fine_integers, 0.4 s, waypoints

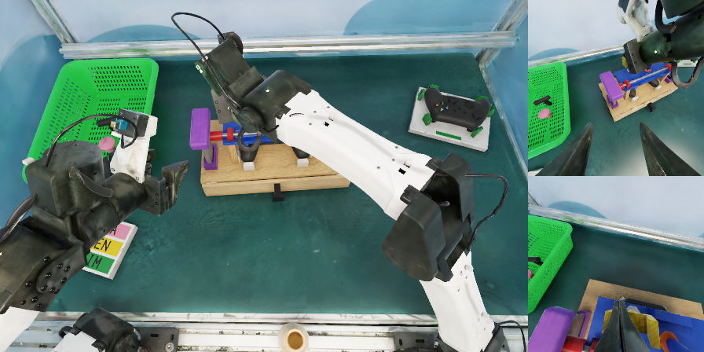R 453 89 202, 73 20 -65, 28 -96 1, 0. L 272 193 251, 81 -31 -50, -36 -93 0, 59. Camera 2 6 708, 47 5 -88, 2 -100 -5
45302,8858,20190,-27348,-3983,-12589,0,27167,19329,25054,25346,-4729,14555,5931

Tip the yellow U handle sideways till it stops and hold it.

45351,6359,20190,-27017,-4357,-12459,0,27165,19331,25035,25272,-4786,14677,6024
